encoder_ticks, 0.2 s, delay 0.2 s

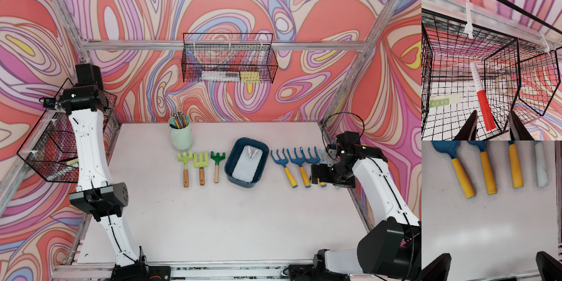R joints -10 80 72 -68 0 -1, 277 -356 176, 22 -4 -97, -18 -98 0, 96. L joints 13 114 148 -83 -29 -72, 416 476 382, 44 59 -67, 87 -9 49, 36. Camera -123 67 899, 64 -1 -77, -1 -100 0
1935,2957,2862,1270,2048,2038,96,2191,3345,3731,1099,1721,1224,36

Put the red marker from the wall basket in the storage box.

1935,2957,2862,1270,2048,2038,96,2217,3356,3663,1132,1748,1228,35
